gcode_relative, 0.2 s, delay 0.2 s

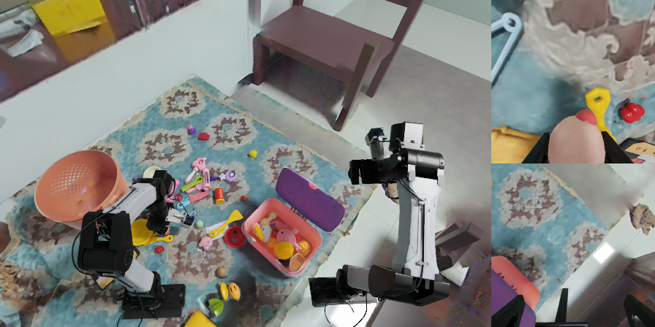R 273 -358 310, 45 -1 -89, 0 -100 1, 95. L 230 303 42, -14 9 -99, -97 17 16, 49. Camera -113 4 979, 54 -1 -84, -3 -100 -1

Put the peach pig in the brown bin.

T2 G91 G1 X12.6 Y-0.1 Z57.3 A-3.3 B-9.3 C7.3 S6.0
